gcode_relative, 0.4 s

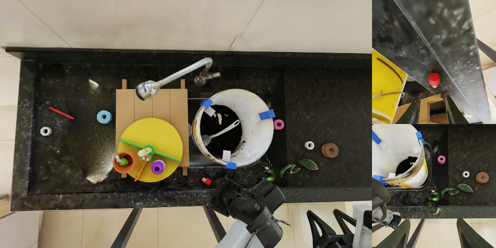R 268 -381 261, 57 0 -82, 0 -100 0, 69. L 289 -153 65, 11 22 -97, -86 51 2, 37. Camera 459 -10 692, 8 -7 -99, -1 -100 6

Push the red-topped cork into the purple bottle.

T1 G91 G1 X0.0 Y0.0 Z0.0 A0.0 B0.0 C0.0 S68.1
T2 G91 G1 X1.2 Y4.1 Z-9.4 A0.3 B0.0 C0.3 S37.8
